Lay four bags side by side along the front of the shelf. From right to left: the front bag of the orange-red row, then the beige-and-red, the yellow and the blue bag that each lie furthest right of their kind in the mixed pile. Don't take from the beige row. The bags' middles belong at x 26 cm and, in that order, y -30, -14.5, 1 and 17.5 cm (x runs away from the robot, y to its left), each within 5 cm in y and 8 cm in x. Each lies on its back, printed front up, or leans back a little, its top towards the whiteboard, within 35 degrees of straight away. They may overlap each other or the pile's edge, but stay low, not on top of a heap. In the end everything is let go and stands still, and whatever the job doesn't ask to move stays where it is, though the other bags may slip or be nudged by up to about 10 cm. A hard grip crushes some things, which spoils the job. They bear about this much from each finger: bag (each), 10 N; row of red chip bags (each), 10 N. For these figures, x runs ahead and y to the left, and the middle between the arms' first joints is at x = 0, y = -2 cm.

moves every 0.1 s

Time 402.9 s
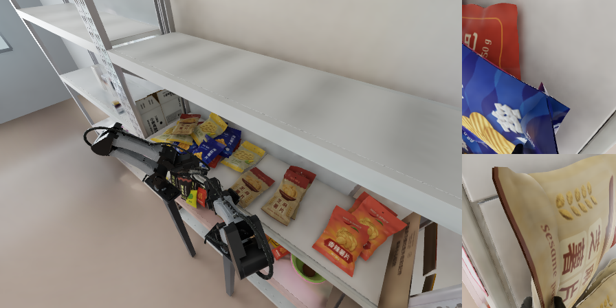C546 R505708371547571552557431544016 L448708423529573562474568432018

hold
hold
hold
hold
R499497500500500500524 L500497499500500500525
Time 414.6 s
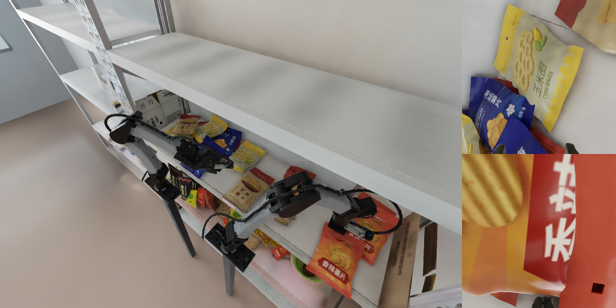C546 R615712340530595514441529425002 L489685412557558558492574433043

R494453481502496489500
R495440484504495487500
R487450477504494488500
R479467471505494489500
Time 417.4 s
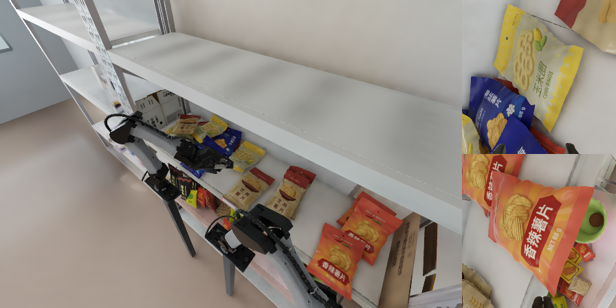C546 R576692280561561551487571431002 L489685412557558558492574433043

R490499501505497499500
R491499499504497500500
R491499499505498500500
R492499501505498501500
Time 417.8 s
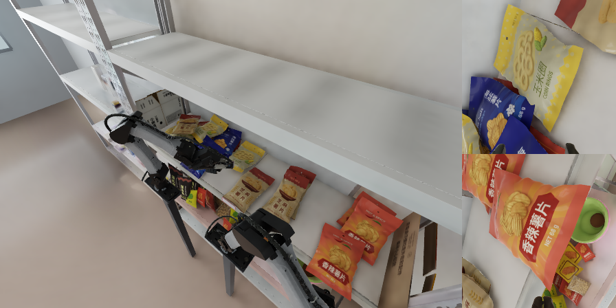C546 R574691278561559553490572431002 L489685412557558558492574433043

R494499503505499501500
R495499506504499501500
R496499506504499501500
R497499506504500502500
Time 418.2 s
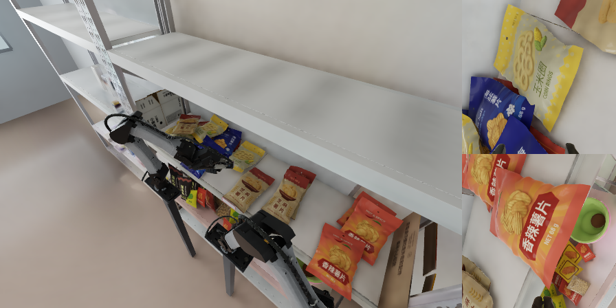C546 R574691278561559554491572432002 L489685412557558558492574433043

R497499506504500502500
R497500504504500502500
R498500503503500501500
R499500502
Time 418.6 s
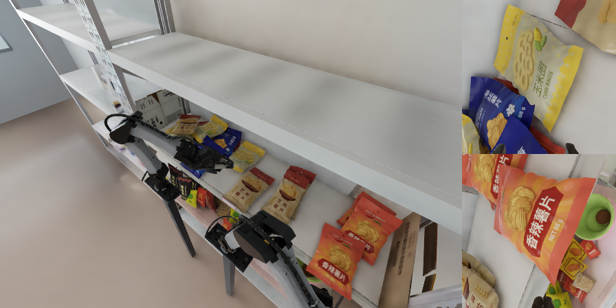C546 R573691279560558556490574434002 L489685412557558558492574433043

hold
hold
hold
R504509502505500501540 L505513505505500500500
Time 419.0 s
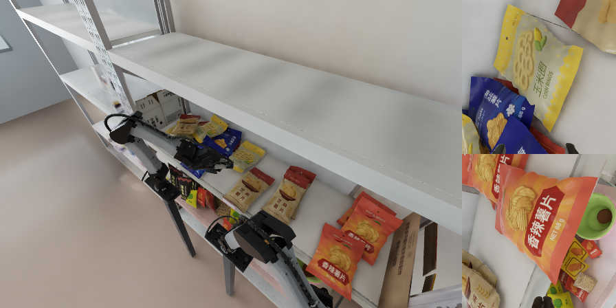C546 R573691279560557556490575435012 L489685412557558558492574433043

R508517504511500502540 L510526510510501500500
R510521506514500502530 L512533513513501500500
R512523508516501502510 L515530515516501497500
R513520510517501501505 L521522518517501493500
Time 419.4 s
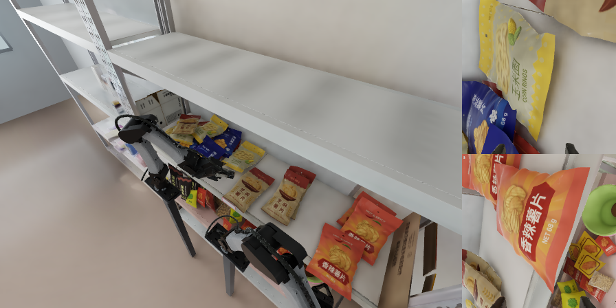C546 R575699280559550563487583446051 L490700413555555562484580442043

R514516510516500501500 L522516519516500491500
R517520511519500502500 L525514521516500490500
R517524513522500502500 L528511523516500489500
R518525517523500502500 L529502526513499489500
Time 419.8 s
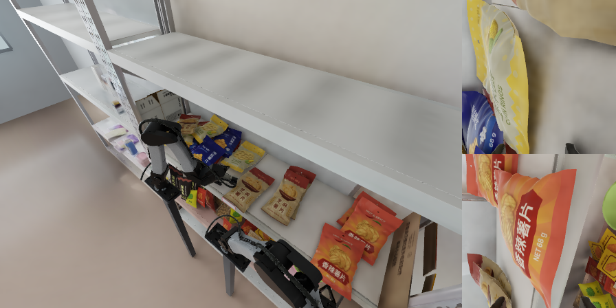C546 R580707281559538571485592463051 L495710419558544569486588455042

R517523520522500503500 L528494527509499490500
R512511517515500501500 L519495519504501495500
R513501517509500500500 L518496516502502498500
R513497517505500500500 L518497514
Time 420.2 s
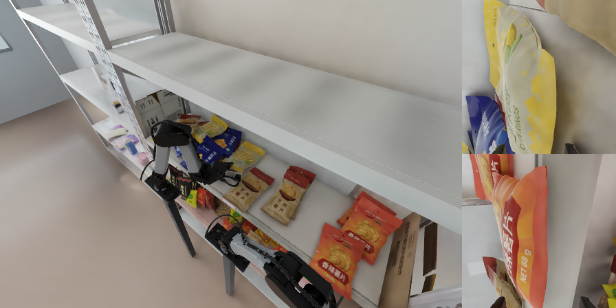C546 R584713286559528576484596477051 L500710425559538571490591460042

R513499518504500501500 L519497515
R509500515 L515498511
R507499513 L510498505
R507497510 L507498502
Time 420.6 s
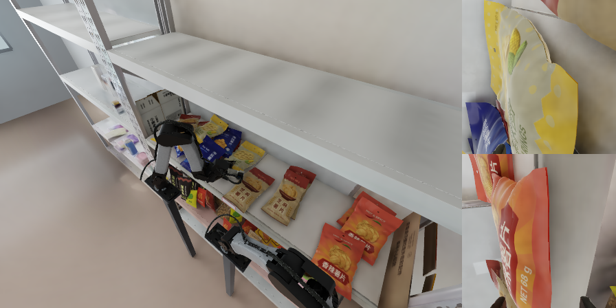C546 R587714289558526577483597481051 L503710428559538571490591460042

R507496511 L506498502
R509493511 L506498503
R509491511 L506498503
R509491510 L505498503
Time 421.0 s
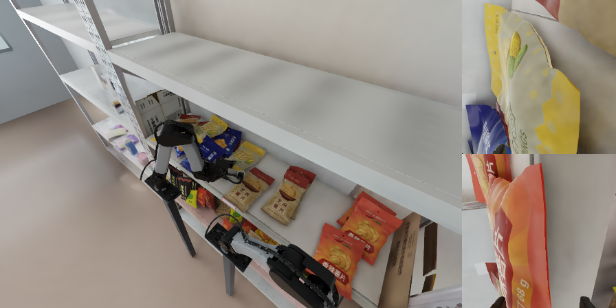C546 R588715292558526577482597481051 L504710428560538571490591460042

R507492509 L503498502
R506493506 L501498501
R503493505
R502492504
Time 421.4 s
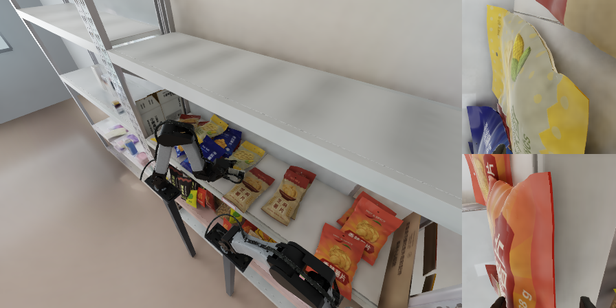C546 R590715293559526577482597481051 L504709428560537571491591460042

R501492505
R502492505
R502493504
R502496502
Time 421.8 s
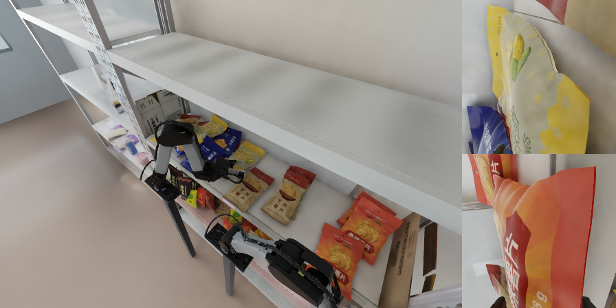C546 R590713294559526577483597480051 L504709428560537571491591460042

hold
hold
hold
hold
hold
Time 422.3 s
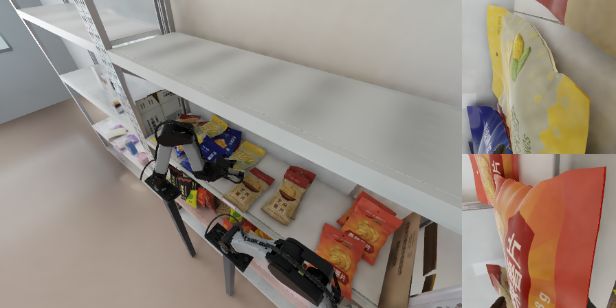C546 R590713294559526577483597480051 L504709428560537571491591460042

R499501500500500500462 L500500500500499500472
R499501500500500500462 L500500500500499500472
R499500500500500500480 L500500500500499500485
R499502500499499501495
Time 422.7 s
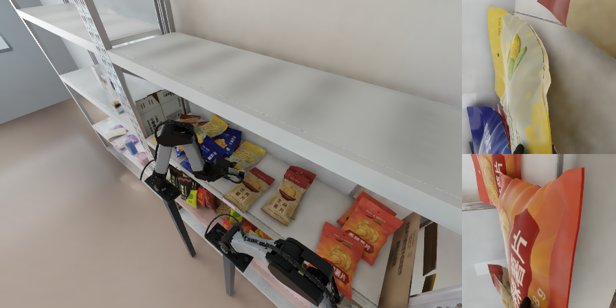C546 R590712294559525577484597481017 L504709428560537571491591460016

R499502500
R499502500
R499502500499500501507
R499502500
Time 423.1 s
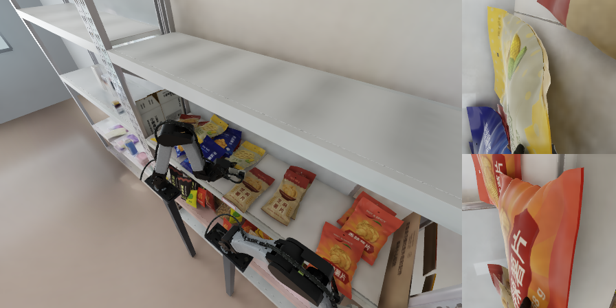C546 R590712294559525577484597481016 L504709428560537571491591460016

R499502500
R499502500
hold
hold
hold
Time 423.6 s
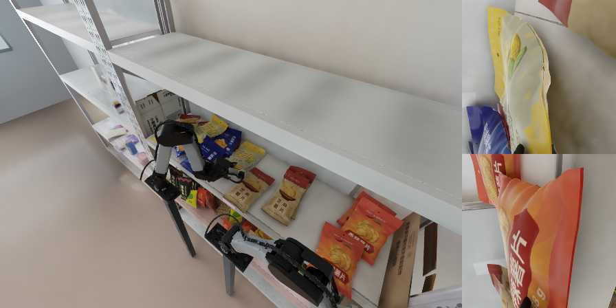C546 R590712294559525577484597480016 L504709428560537571491591460016

R501486502501501499500 L493500488499499501500
R503471505502502498500 L486499475498498502500
R503469505503502498500 L486499475498498502500
R508462506503503496500 L479497472497498501500
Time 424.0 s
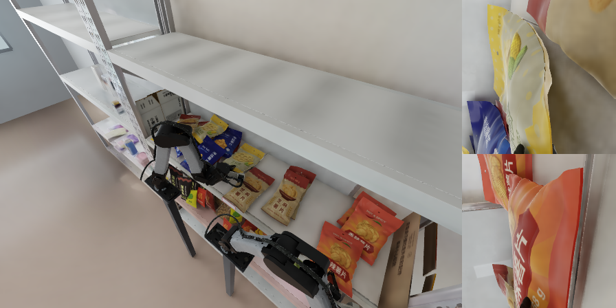C546 R590707295560526576483597480016 L502709422559538571491591459016

R510459509505504495500 L472500473497497502500
R510461510506504495500 L469502474497497503500
R514455511507504493500 L466502474497497503500
R518452512507504491500 L462504476497496503500
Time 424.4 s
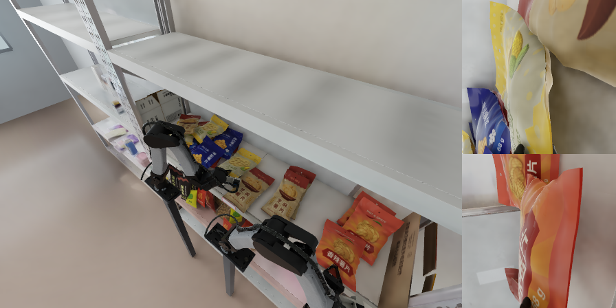C546 R591698299563526573481597483016 L496708412558540571491590457016

R517450514508504491500 L459505476497495504500
R519446515507504490500 L457506476497495504500
R520443515506503490500 L456506478497494505500
R520441515506502490500 L456504478497494505500
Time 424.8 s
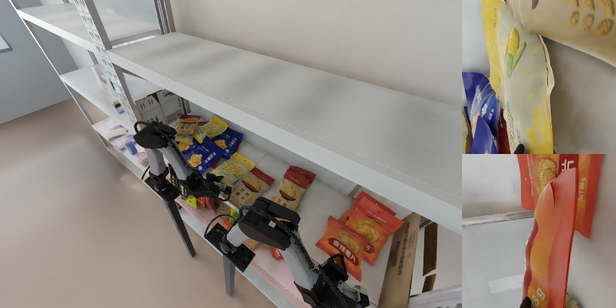C546 R594686305569520570482598490016 L485709402555543571490588454016

R517453509504501491500 L467502487498495504500
R514455509502501492500 L477501497498495503500
R512455512501501493500 L484502504499496503500
R511452516500501493500 L490500504499498502500
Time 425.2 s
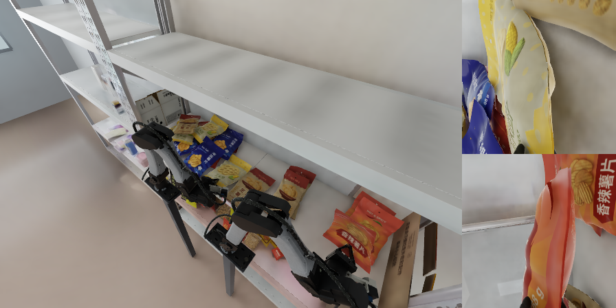C546 R598675309571515569484599494016 L480709399553544572491588453016

R509458514499500493500 L492500503
R508463511499500493500 L493500503
R507469508499500494500 L494501502
R508469508498500494500 L495503502
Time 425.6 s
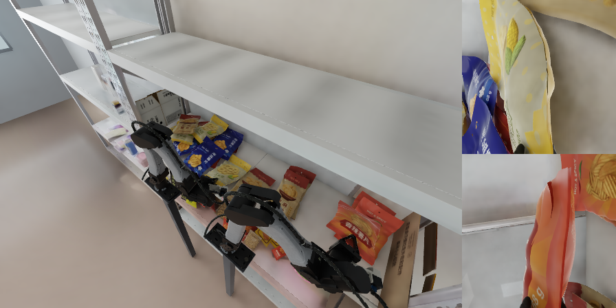C546 R599668313572514568484599496016 L479708400552545573492588452016

R507468507497499493500 L496503501
R507468505497499492500 L497503501
R507470504497499492500 L499502500
R507472504498499493500 L500502499
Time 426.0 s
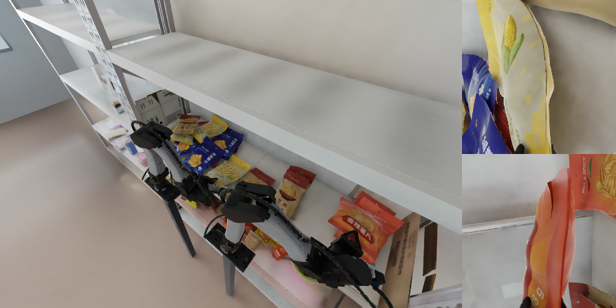C546 R599664315572514568484599496016 L478708400552545573491588453016

R506473504497499492500 L501502499
R506471504497499492500 L501502499
R506471504497499492500 L501501499
R506473503497498492500 L501501498
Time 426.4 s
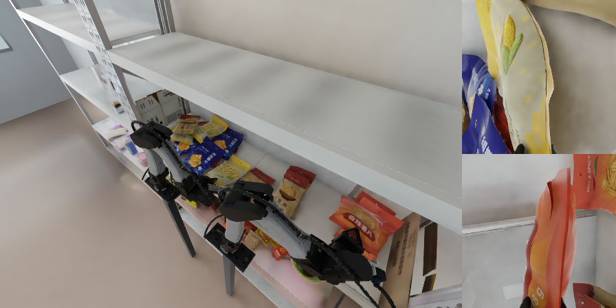C546 R600661316572514568484599497016 L478709400552545573490588453016

R505476502497498492500
R505479501497498492500
R504480501497498492500
R504480501497498492500
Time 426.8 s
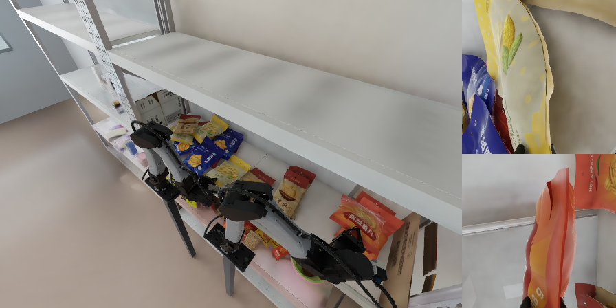C546 R600661316572514568484599497016 L478709400552545573490587453016

R504480501496498492500
R504482501496498492500
R502486501497499493500
R500492501498499495500
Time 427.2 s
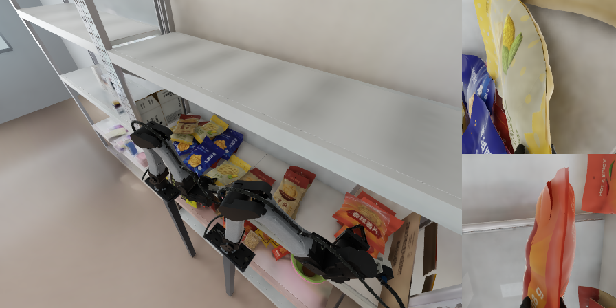C546 R601656316573511568489599495016 L478709400552545573490587453016

R500496501499499497500
hold
hold
hold
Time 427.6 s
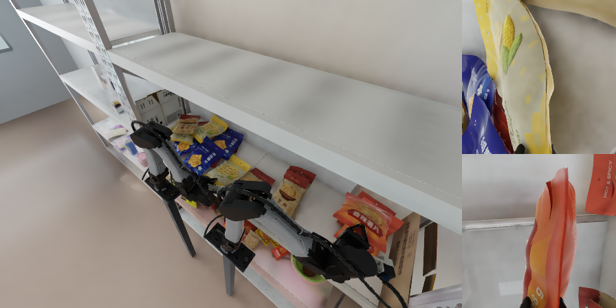C546 R601655316573510568492599494016 L478709400552545573490587453016

R499502500
R500502500
R500502500
R500502500
R500502500
R500502500
R500502500
R489500510500498501500 L500499499500499500525
R478498521500497501500 L499497498500499500525
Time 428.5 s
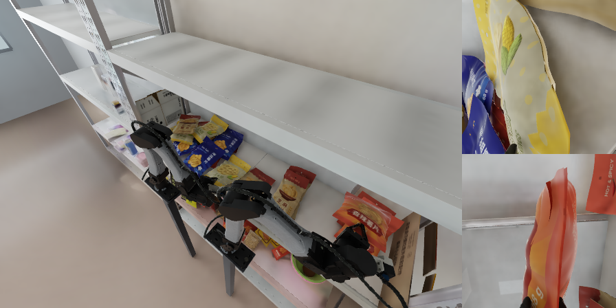C546 R600655317572510569492599494016 L479709400552546572490587451033

R468498529500495501500 L498495499501499499513
R464498533500495502500 L494493497500499501500
R465500531501495502500 L491489493499500502500
R466504530501495504500 L490485490497500502500
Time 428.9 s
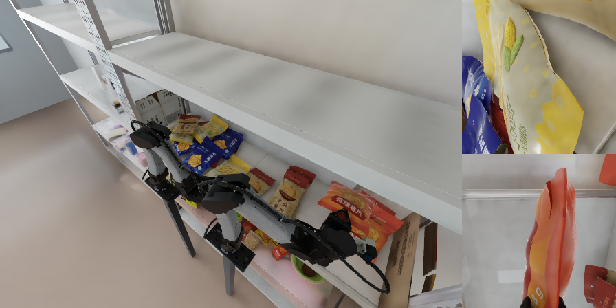C546 R589651328568509573496600492016 L478708397551549571488586450040

R466508529501495505500 L489480491496499501500
R466509529500496505500 L488478494496498501500
R466511529500496505500 L487477496497497502500
R466513528499496505500 L489471500496497501500
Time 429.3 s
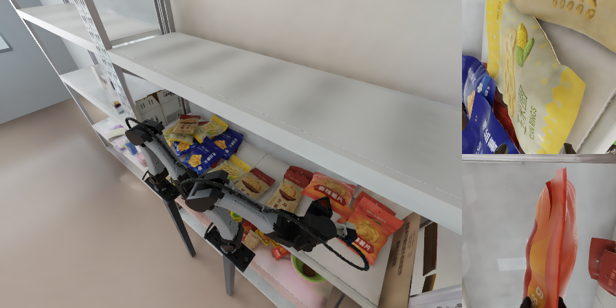C546 R578649339562509578497600491016 L477702393550553568487582445040

R468515526498497505500 L490465503496496500500
R469518524497498506500 L492460506496496499500
R469521523497499506500 L491461509494495498500
R469523523496499506500 L489465512494494498500
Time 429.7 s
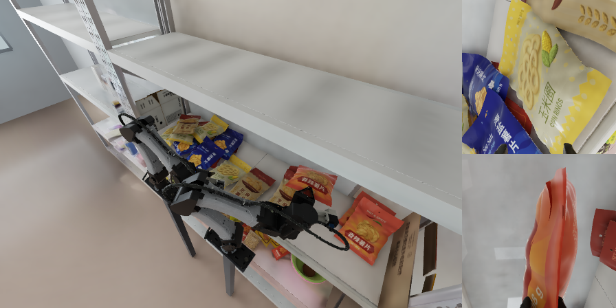C546 R566650349557510582498599489016 L476690392550558564491578437040

R469524522496499507500 L487468515493493498500
R470529518494500507500 L486471517491492497500
R470535514492500508500 L484473517490492496500
R473538510491501509500 L484476517490492496500
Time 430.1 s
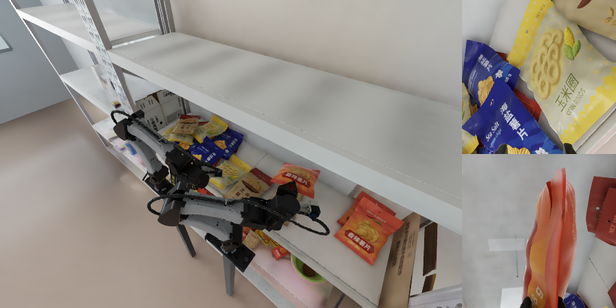C546 R554654357552514584498599484016 L473681396549563561499570429040

R475544506489501510500 L485477516489492496500
R475549501487502510500 L485477515488492495500
R476552499486502510500 L486478515488492495500
R477556493485501511500 L485476514488492494500
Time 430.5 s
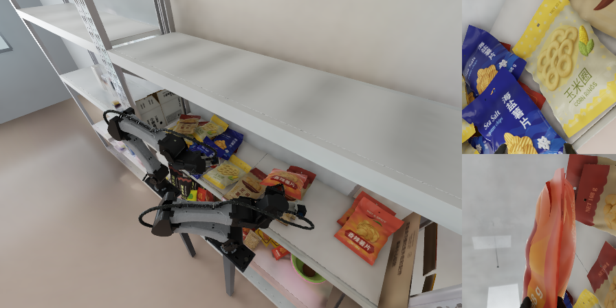C546 R545663359551524583495597475016 L470674400547568556509560420040

R478557489485500510500 L485475515487492494500
R481553487486500509500 L486478513488493495500
R482553484487500507500 L486477513488493494500
R483552481487499506500 L486477513487493495500
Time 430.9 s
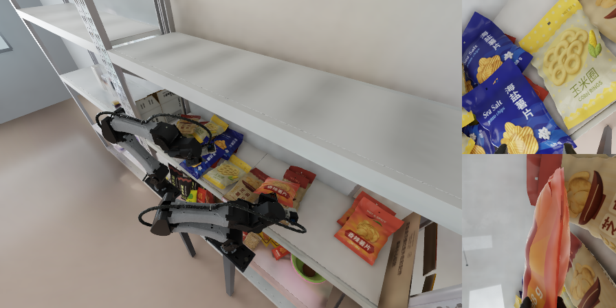C546 R541675355549537579490592463016 L466666404547572550519547414040

R484548482489499506500 L487480512488494495500
R483545486490497506500 L491486507492496497500
R482542491491495506500 L494495502497500499500
R483540492493495507500 L497499501
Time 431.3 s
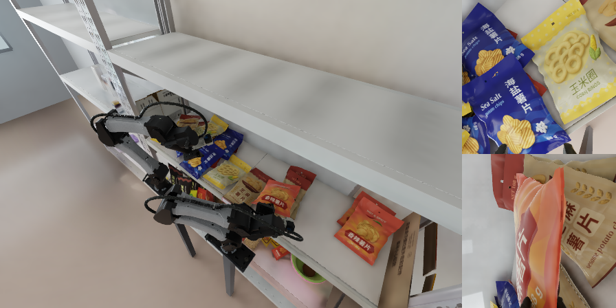C546 R539686350550546574488588453016 L464662406548575545525538411040

R484532495495496507500 L498499502
R485528497496497507500 L498498503
R486525499497497506500 L498498503
R487525498498498507500 L499498503
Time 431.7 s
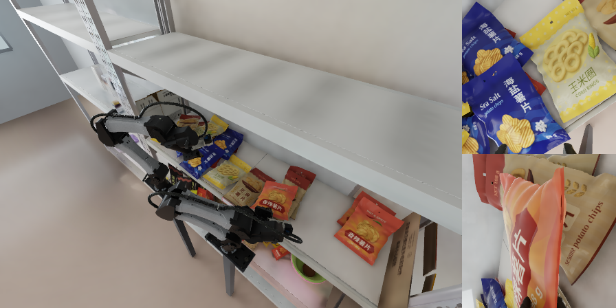C546 R537691348548549573490585449016 L464662406548575545524538411040

R488524497498499508500 L499498503
R488523497498499509500 L499499503
R488522498498499509500 L500500502
R487523498498500509500
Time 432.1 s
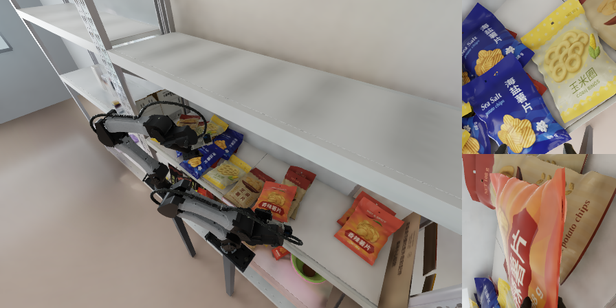C546 R537694348546551572490584447016 L463662406548575545524538411040

R487522498498500509500
R488519498498501508500
R489516499499501508500
R489516499499501508500
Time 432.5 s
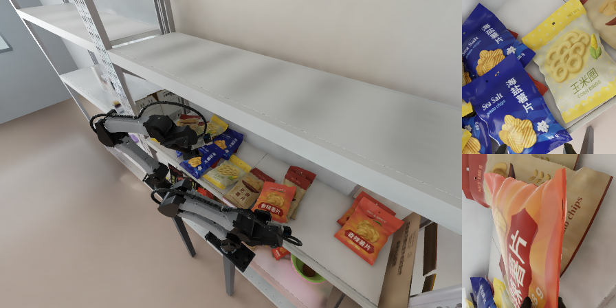C546 R537696347546552572489583446016 L463662407548575546524539411040

R490515499499501508500
R490514499499501508500
R491512499500501507500
R493509500500501506500
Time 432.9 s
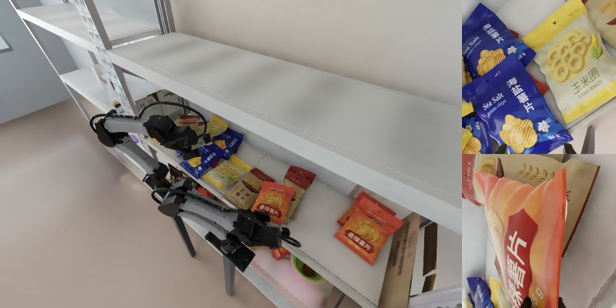C546 R535699347544555571486582445016 L463662407548575546524539411040

R495505500500500504500
R497502501
hold
hold
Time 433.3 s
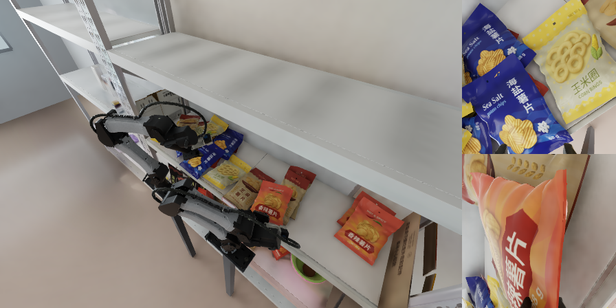C546 R534700347543556571483582445016 L463662407548574546524539411040

hold
hold
R501507500499500501534
R501516500497500502534
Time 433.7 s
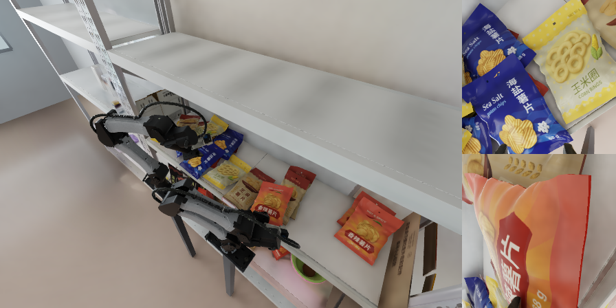C546 R534701347542558570482581444040 L463662407548574546524539411040

R501519499494500503518
R503518497492500503500
R502504490491501502500
R499495483492502501500
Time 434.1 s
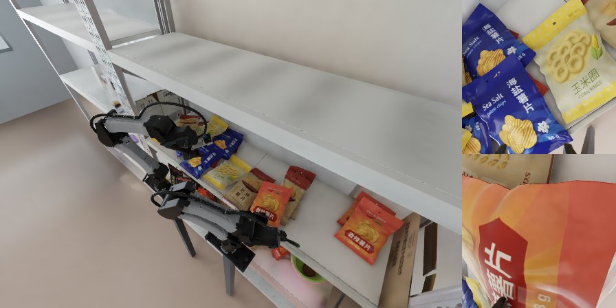C546 R532707346537565566476575439049 L463662407548575546524539411040

R496484481492501501500
R495475481493499499500
R492464489494495499500
R491455494495494499500
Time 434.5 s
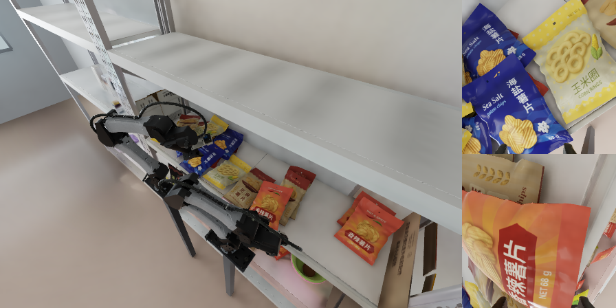C546 R531699339539570559474570434049 L463662407548575546524539411040

R493445503494492497500
R494439509494492496500
R494439519492490495500
R494440525491492494500
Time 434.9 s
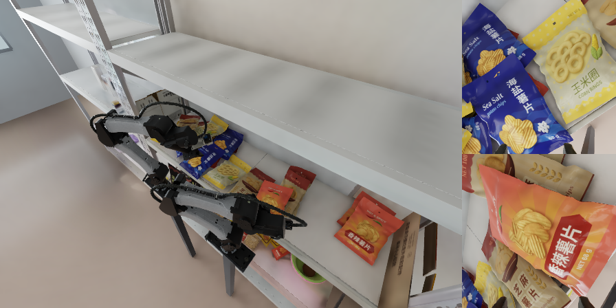C546 R530680343536573558489565425049 L463662407548575546524539411040

R497443528489493493500
R502443526488497492500
R511460513492505493500
R518477501496511495500
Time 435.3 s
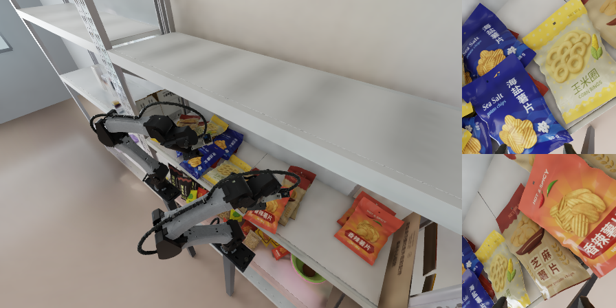C546 R525666353531577555507556418049 L463662407548575546524539411040

R519492493499515497500
R514492496501510497500
R511490500502506496500
R510490502503503495500
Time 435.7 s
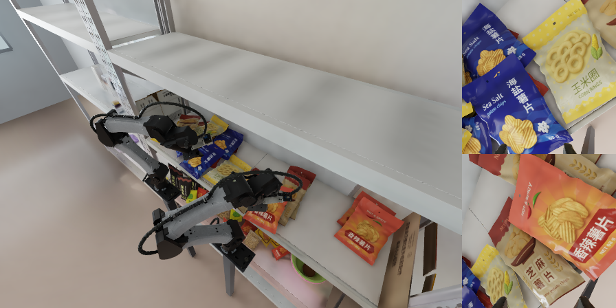C546 R528666351535579550499554416049 L463662407548575546524539411040

R508490503503502495500
R506491503502501496500
R504493502501500497500
R502495501
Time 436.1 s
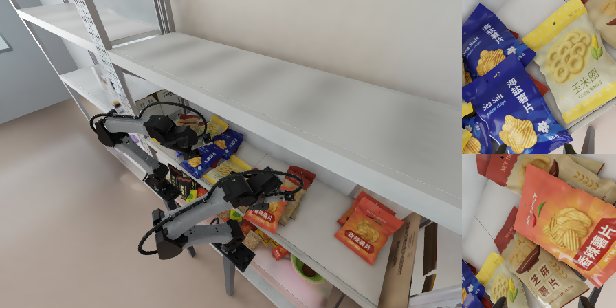C546 R530664351539577551499556417049 L463662407548575546524539411040

hold
hold
hold
hold
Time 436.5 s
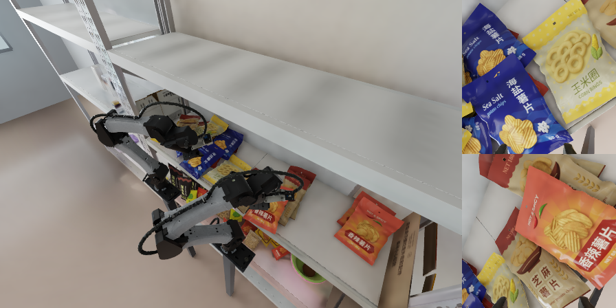C546 R530664351539576551499556417049 L463662407548575546524539411040

hold
hold
hold
hold
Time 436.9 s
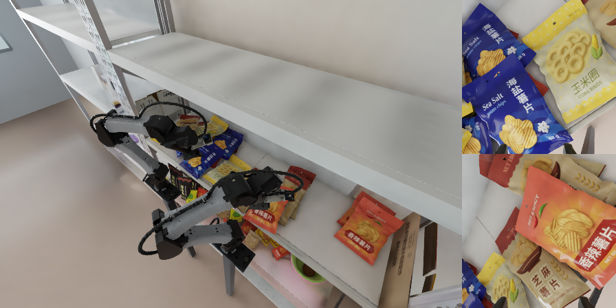C546 R530664351539576551499556417049 L463662407548575546524539411040

hold
hold
hold
hold
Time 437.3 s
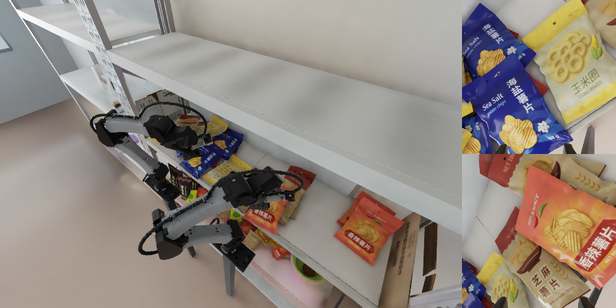C546 R530664351539576551499556417049 L463662407548575546524539411040

done
